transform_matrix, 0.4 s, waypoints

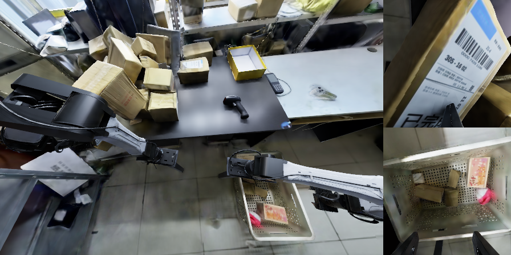R -62 -644 -216, 5 -16 -99, -100 0 -5, 64. L 44 526 90, 50 17 -85, 80 28 53, 0. Camera -86 -6 551, 44 13 -89, 15 -99 -7
right matrix: -0.007 -0.999 0.053 -0.062 -0.987 -0.001 -0.158 -0.644 0.158 -0.054 -0.986 -0.216; gripper: 0.064
left matrix: -0.334 0.798 0.502 0.044 0.943 0.285 0.174 0.526 -0.004 0.532 -0.847 0.090; gripper: 0.000

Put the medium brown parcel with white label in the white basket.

right matrix: -0.007 -0.999 0.053 -0.062 -0.987 -0.001 -0.160 -0.644 0.160 -0.053 -0.986 -0.216; gripper: 0.065
left matrix: -0.311 0.788 0.532 0.035 0.950 0.259 0.172 0.523 -0.002 0.559 -0.829 0.127
